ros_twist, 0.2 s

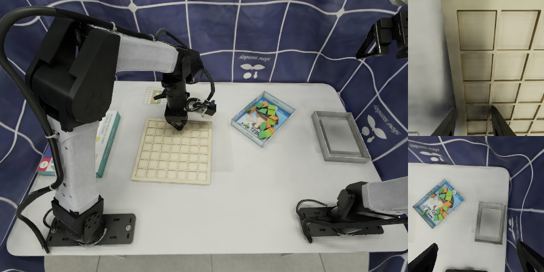R 280 -350 304, 46 3 -89, 3 -100 -1, 92. L 319 106 21, -1 -1 -100, -100 9 1, 39. Camera -105 57 571, 56 -4 -83, -4 -100 3

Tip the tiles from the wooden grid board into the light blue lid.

right_twist: {linear: {x: 0.000, y: 0.000, z: 0.000}, angular: {x: 0.00, y: 0.00, z: 0.00}}
right_gripper: {position: 0.092}
left_twist: {linear: {x: -0.001, y: -0.003, z: 0.000}, angular: {x: -0.01, y: 0.03, z: 0.01}}
left_gripper: {position: 0.000}
